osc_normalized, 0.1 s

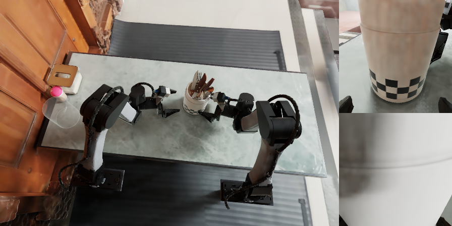R 366 -119 43, 28 94 -17, 96 -29 -3, 93. L 361 13 61, 23 -97 -12, -97 -23 2, 93. Camera -33 17 897, 37 2 -93, 9 -100 1

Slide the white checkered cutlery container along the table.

[-0.009, -0.013, 0.016, 0.021, -0.008, 0.000, -1.00, 0.000, 0.000, 0.000, 0.000, 0.000, 0.000, -1.00]
